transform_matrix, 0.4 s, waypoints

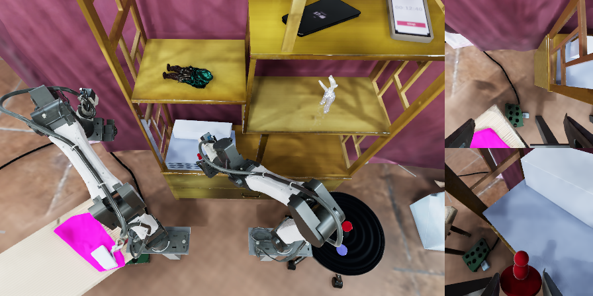R 271 69 124, 46 65 -61, 68 -69 -23, 41. L 275 381 311, 49 -1 -87, -1 -100 0, 92. Camera -163 -16 983, 49 1 -87, 2 -100 -1
right matrix: 0.570 0.683 0.457 0.271 0.313 -0.695 0.647 0.069 0.760 -0.226 -0.610 0.124; gripper: 0.041
left matrix: 0.870 -0.008 0.493 0.275 -0.006 -1.000 -0.006 0.381 0.493 0.002 -0.870 0.311; gripper: 0.092

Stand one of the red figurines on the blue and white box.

right matrix: 0.371 0.748 0.550 0.308 0.322 -0.660 0.679 0.127 0.871 -0.074 -0.486 0.116; gripper: 0.037
left matrix: 0.869 -0.009 0.495 0.275 -0.007 -1.000 -0.005 0.381 0.495 0.001 -0.869 0.312
